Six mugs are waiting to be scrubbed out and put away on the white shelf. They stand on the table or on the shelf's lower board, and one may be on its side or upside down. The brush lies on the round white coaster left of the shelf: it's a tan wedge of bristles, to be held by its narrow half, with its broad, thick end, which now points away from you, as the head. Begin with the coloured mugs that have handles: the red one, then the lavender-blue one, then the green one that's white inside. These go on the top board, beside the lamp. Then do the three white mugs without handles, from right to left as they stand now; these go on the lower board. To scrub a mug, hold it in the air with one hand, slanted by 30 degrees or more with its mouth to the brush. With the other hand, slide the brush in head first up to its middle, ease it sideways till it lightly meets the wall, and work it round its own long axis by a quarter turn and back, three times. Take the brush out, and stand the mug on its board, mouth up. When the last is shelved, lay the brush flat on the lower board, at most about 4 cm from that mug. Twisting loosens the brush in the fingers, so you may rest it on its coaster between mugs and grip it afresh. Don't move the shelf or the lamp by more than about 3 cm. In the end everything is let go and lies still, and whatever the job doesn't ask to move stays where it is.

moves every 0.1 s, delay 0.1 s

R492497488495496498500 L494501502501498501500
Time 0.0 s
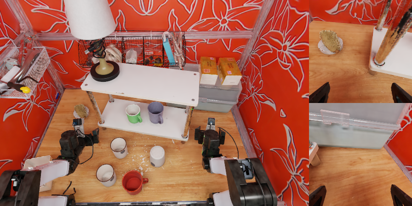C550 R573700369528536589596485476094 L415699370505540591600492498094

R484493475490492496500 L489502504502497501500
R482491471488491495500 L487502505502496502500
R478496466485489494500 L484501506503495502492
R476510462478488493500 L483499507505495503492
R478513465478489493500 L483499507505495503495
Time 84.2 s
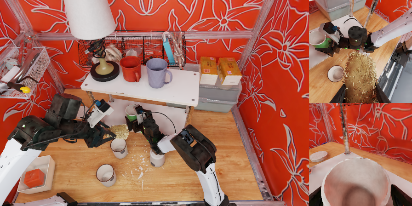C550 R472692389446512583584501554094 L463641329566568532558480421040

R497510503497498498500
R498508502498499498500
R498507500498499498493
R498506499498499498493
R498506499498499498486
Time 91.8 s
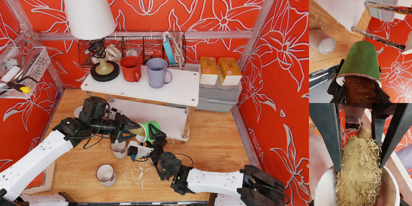C550 R492659342460496591545412516074 L484654338585550519537420547040

L494508500517510511490
L494509500540524519490
L494509501554533524490
L494511502561537528490
L494512502565539530490
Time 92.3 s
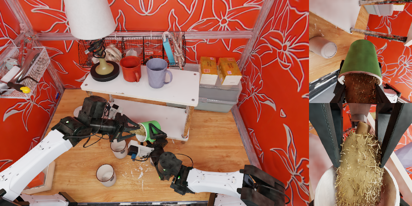C550 R492658343461495592546413515074 L484653338583553518554416502039

L493512505568539530490
L492510506569539530490
L492509507556531526490
L491507507544523521490
L491506506510501509490
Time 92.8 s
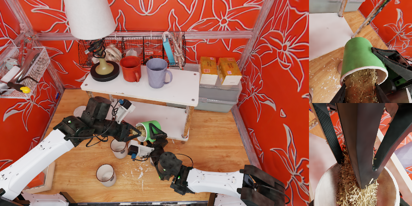C550 R492658343461495592547413515074 L485655338578559522553458426039

L491506504481483498490
L492505504458469489490
L493505503443461484490
L493505503436457481490
L494507503432455480490
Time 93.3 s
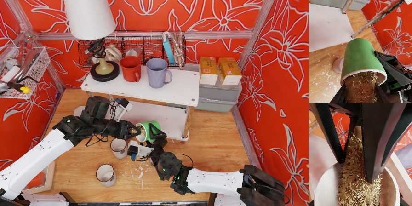C550 R492658342460495591546413516074 L484654338580557519560428464039

L495508503430454479490
L496508502429454478490
L495506502442462482490
L495506501454470487490
L495508500487492500490
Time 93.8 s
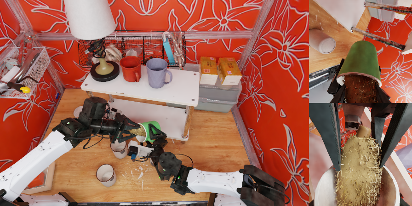C550 R492659342460496592545412516074 L484654339585550519535420549039

L495509499516510511490
L495509499540525519490
L495509500553533524490
L495510501561538527490
L494511502565539529490
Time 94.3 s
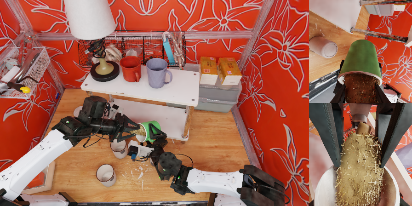C550 R492659342460495592546413515074 L484654338582554517556417493039

L493510504568540530490
L493509506569540530490
L492508507557532525490
L492507508545523521490
L492506506528513515490
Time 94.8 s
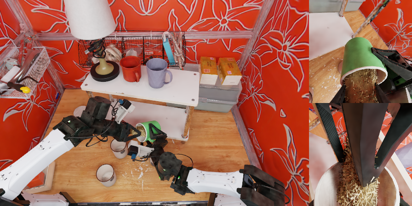C550 R492659342460495592546413515074 L485655338577560522552461424039

L492505506517506510490
L492504505509501507490
L492504505506498506490
L492504505504497505490
L492504505503496505490
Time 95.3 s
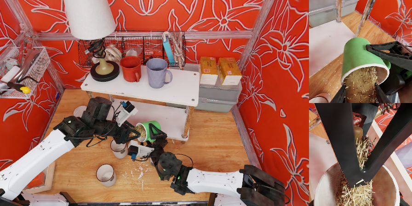C550 R492659342461495592546413515074 L485655338576560523548470418039

L493504505502496504490
L493504504502496504490
L494503505501496503490
L495504505501497503490
L496504505500497502490
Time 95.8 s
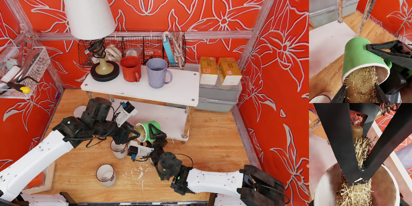C550 R492659342460495591546412516074 L484655338575561525549473417039

L496503504500497502490
L496503504500497502490
L497503504500497502490
L497503504
R501499501 L497502504
R501498501 L497502504
R501498501 L497502504
